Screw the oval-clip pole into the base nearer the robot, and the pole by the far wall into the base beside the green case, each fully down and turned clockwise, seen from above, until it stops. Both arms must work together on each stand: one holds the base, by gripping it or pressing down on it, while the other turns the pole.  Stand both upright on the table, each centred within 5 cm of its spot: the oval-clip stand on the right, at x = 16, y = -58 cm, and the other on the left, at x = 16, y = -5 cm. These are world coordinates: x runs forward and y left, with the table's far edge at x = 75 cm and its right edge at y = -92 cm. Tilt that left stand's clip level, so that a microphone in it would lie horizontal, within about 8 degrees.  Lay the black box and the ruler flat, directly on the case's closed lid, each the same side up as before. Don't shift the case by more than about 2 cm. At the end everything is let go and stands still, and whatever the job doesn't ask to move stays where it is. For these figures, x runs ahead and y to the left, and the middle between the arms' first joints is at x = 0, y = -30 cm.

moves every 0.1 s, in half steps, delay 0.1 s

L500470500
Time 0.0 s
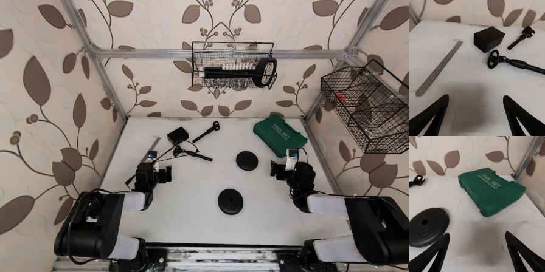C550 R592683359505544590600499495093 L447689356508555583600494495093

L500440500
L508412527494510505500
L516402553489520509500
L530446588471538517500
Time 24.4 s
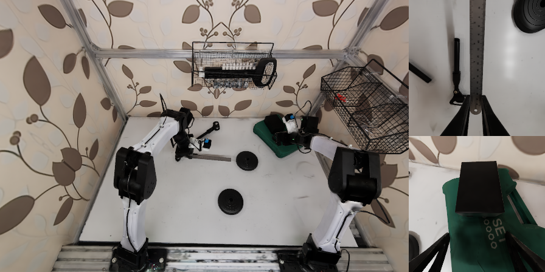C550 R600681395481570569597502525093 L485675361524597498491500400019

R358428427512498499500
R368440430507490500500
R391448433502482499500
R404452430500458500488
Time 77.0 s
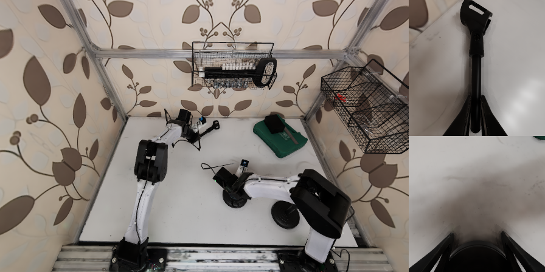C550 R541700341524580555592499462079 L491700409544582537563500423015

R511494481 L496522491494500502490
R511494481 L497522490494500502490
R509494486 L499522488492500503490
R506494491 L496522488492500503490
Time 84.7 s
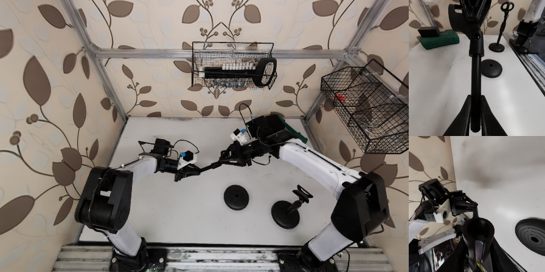C550 R518655343423564502564577501033 L495673340592539500500499400015

R503504485493498500490
R503502488493498500490
R503502488493498500490
R503502488493498500490
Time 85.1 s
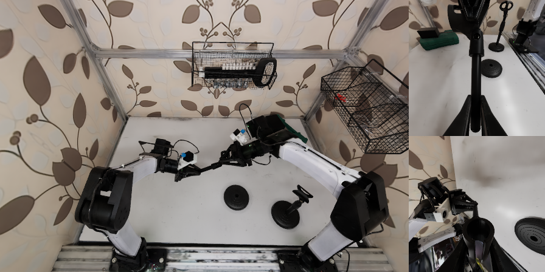C550 R519655342423564501564577501033 L495673340592539499499500400015

R501502489493500500490
R500502490 L497502502
R500502493
R501502494
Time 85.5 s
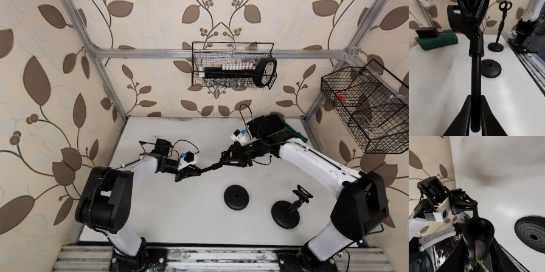C550 R519655342423564500564577500033 L496673339592539499499499400016

R501502494
R501502494
R501502494
R502502496
R502502496
R502500496
R499500496
L501500504
L499500506
L498500504502500499531
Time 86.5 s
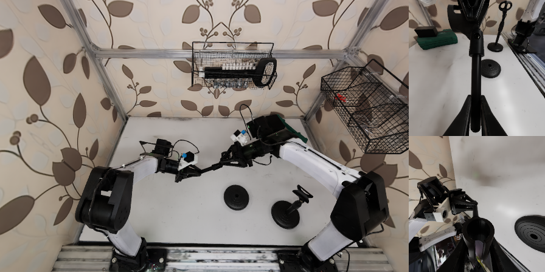C550 R519655342423564500564577499033 L496673339592539498499498400016

L498498504502500499531
L500496503502500499524
R499494511508500501490 L504490499504504495500
R497492512511498501490 L506488498504504495500
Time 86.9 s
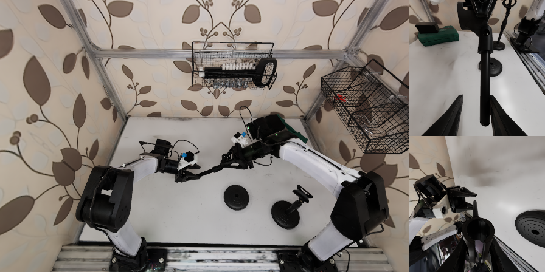C550 R519656340424564497564576495033 L495674340591541500501497400045

R497492512511498501490 L506488498504504495500
R497492512511498501490 L506488498504504495500
R497494512510500500490 L505490496504504495500
R499494511508500501490 L486482495502504496500
R499496508507500500490 L466476496
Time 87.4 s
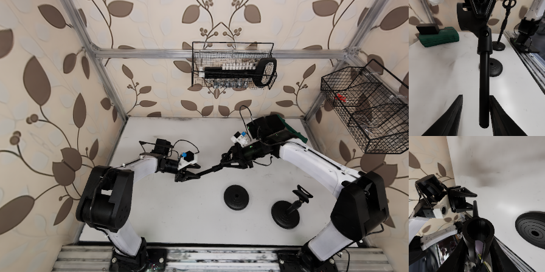C550 R519656341423564498564577497033 L495673340591540499500498400045

R512496503521488491490 L446472496
R523496497536476485490 L439474489
R541496491555456473490 L459486479494504499500
R555492483569440465490 L482496473492506499500
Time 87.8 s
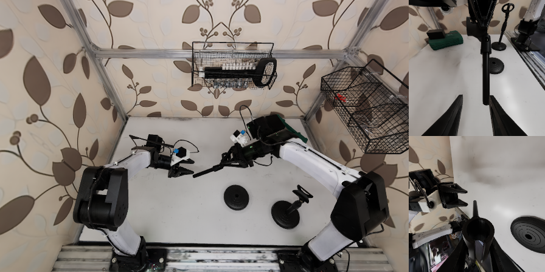C550 R521656341426567500567573514033 L486668344592540503502504400045

R564492479577426459490 L497506472489506499500
R571496474577420456490 L500506480490504497500
R575500473574414451490 L501504484492502499500
R577504472570410449490 L501502489493500498500
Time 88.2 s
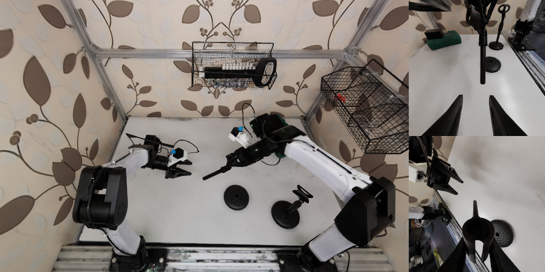C550 R528654339438579504562546564033 L486668341592540500499502400045

R579504472564404446490 L527504477495490496500
R580502469560402447490 L553504464496478498500
R580502469553398444490 L590500444499462496511
R578500468547396444490 L617484456509446496511
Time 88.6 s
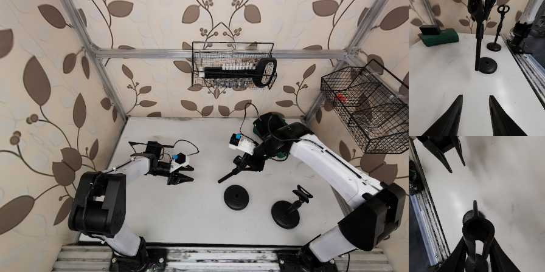C550 R538654336455589507530507595033 L492673330592540500503494400050

R580500469542394443490 L627476476515432493512
R581500468536392442490 L634472488516416488507
R580500464528390441490 L638468493515408481509
R580498464524388439490 L629456510518400471506
